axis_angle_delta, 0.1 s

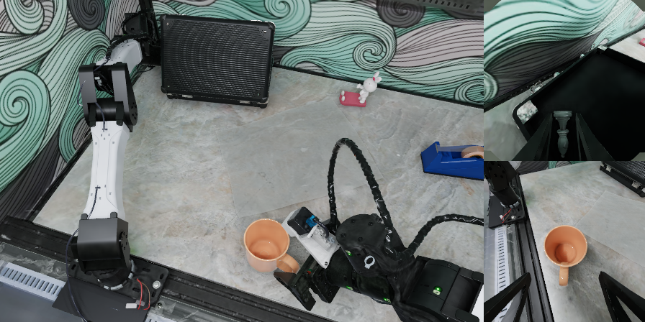R 102 -31 119, 26 69 -67, 94 -35 0, 96. L 645 415 41, 66 -56 -50, -61 -79 6, 35. Camera -133 -1 703, 56 18 -81, 30 -95 0

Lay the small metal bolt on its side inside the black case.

right position: 0.0 0.0 0.0; rotation: -0.94 0.26 -0.23 0.2
left position: 0.3 0.5 0.1; rotation: -0.63 -0.69 0.36 1.4; gripper: 3.6
